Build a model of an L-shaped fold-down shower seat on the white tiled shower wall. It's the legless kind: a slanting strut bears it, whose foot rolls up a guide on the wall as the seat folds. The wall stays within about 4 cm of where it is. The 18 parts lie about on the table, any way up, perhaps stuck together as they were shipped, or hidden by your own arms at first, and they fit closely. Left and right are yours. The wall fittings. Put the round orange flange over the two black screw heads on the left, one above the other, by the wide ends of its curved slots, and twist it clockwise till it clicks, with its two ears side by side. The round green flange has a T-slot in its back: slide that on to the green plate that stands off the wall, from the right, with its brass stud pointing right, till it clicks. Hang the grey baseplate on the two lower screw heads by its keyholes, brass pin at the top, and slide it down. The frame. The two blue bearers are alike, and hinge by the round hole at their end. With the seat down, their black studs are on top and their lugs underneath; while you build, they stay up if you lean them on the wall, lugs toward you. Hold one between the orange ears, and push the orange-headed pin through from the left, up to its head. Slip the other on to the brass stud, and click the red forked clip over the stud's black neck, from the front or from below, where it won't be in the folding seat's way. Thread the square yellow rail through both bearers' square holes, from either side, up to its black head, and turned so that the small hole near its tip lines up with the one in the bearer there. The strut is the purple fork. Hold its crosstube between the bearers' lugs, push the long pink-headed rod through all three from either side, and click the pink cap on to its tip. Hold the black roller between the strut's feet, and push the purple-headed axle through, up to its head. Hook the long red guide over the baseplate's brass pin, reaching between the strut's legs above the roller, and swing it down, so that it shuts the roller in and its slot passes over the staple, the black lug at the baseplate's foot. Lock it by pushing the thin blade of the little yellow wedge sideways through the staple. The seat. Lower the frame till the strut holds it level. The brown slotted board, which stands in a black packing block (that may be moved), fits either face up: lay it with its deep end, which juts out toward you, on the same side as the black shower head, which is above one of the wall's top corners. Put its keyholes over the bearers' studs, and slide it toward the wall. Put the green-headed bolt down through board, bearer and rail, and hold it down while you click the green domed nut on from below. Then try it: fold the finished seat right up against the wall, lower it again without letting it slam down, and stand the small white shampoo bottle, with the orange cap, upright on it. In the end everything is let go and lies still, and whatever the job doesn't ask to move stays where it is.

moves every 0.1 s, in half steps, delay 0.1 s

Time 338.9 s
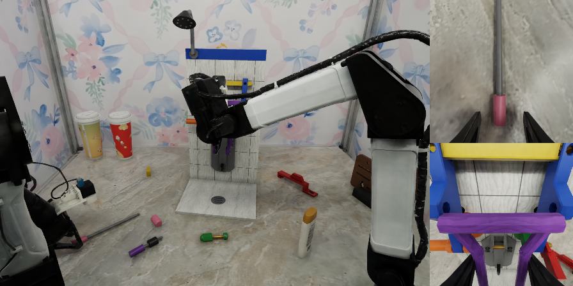C523 R505559427515523596599497485059 L419616371536587533568499427047

R499492512 L501514508
R497494510 L498512509
R497492508 L499510507
R495494506 L496508505
R496492505 L498504503
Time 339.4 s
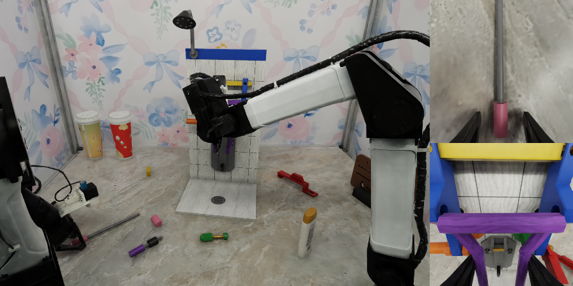C523 R506559427515523596599497485059 L420618372536587533568499427047

R496492505 L496502502
R496492505
R498494503
hold
hold
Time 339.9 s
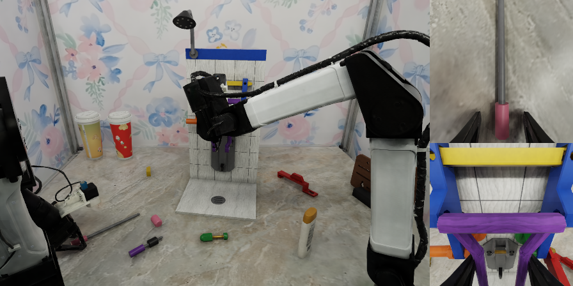C523 R505558428514522596599499486059 L419618373535587534569500427047

hold
hold
R502502501 L498502499499500502460
R502502504 L498502499499500502460
R502502507 L498502499499500502480
